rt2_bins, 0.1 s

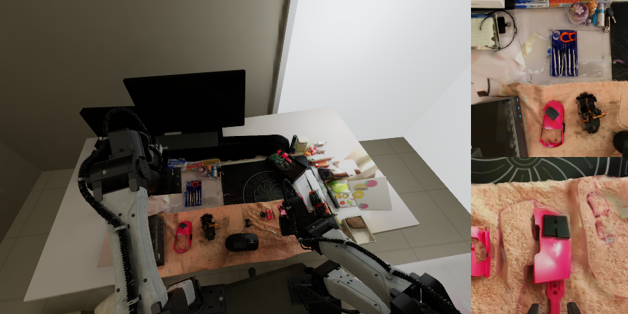R 223 -151 31, 51 2 -86, 4 -100 0, 18. L 270 258 299, 46 1 -89, 0 -100 -1, 94. Camera -49 63 804, 62 -4 -79, -9 -100 -2

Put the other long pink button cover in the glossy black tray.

0 128 128 127 128 128 128 202 128 128 128 128 128 128 0
